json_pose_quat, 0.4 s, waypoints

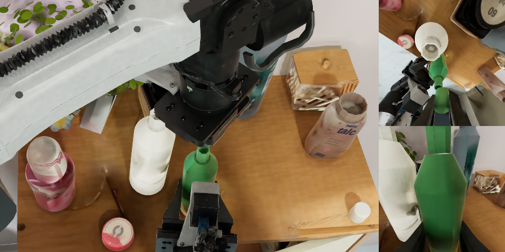R 315 43 64, 97 25 -3, 25 -97 -1, 43. L 323 47 202, 5 -8 -100, 93 -37 8, 20. Camera -9 13 759, 51 9 -85, 29 -95 8
{"right": {"position": [0.315, 0.043, 0.064], "rotation": [0.091, -0.713, -0.087, -0.690], "gripper": 0.043}, "left": {"position": [0.323, 0.047, 0.202], "rotation": [0.048, 0.828, 0.559, 0.000], "gripper": 0.020}}

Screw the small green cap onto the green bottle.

{"right": {"position": [0.315, 0.043, 0.065], "rotation": [0.091, -0.713, -0.086, -0.690], "gripper": 0.027}, "left": {"position": [0.320, 0.044, 0.182], "rotation": [0.028, 0.828, 0.561, -0.002], "gripper": 0.005}}
